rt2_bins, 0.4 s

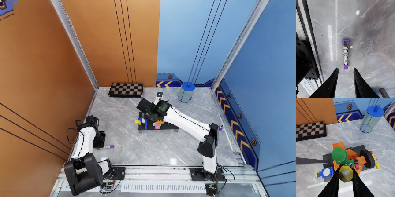R 320 -2 244, 69 -16 -71, -22 -97 0, 27. L 159 365 76, 1 -1 -100, 99 10 1, 36. Camera -131 52 897, 64 1 -77, 1 -100 -1

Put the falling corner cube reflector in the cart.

0 128 128 124 128 128 128 255 128 128 128 128 128 128 157
